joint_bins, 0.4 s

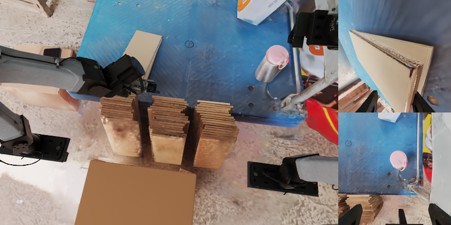R joints 17 79 99 -84 8 13, 278 -342 315, 46 0 -89, 2 -100 1, 92. L joints -58 99 53 -18 -34 48, 275 136 63, 66 -2 -75, -74 13 -66, 48. Camera -104 -57 717, 37 5 -93, 13 -99 0

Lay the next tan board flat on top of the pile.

128 128 128 128 128 128 255 145 148 167 75 169 130 144
